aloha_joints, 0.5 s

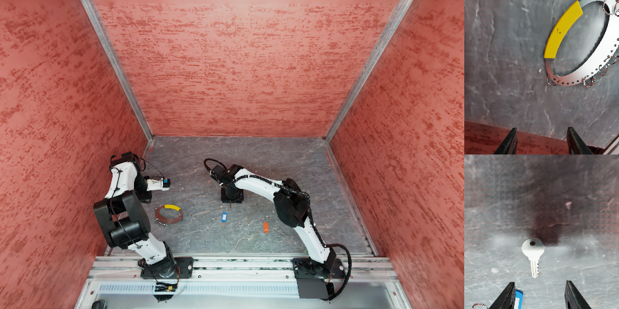R joints 52 131 109 -67 -2 50, 275 47 39, 0 0 -100, 2 -100 0, 42. L joints 25 94 73 -69 0 98, 262 427 112, -1 0 -100, -96 -29 1, 45. Camera -122 55 895, 63 -1 -78, 0 -100 1
[0.433, 1.640, 1.273, -1.206, 0.000, 1.709, 0.48, 0.913, 2.294, 1.905, -1.177, -0.028, 0.879, 0.46]

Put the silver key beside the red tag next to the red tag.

[0.433, 1.640, 1.273, -1.206, 0.000, 1.709, 0.48, 0.923, 2.347, 1.929, -1.162, -0.031, 0.881, 0.47]
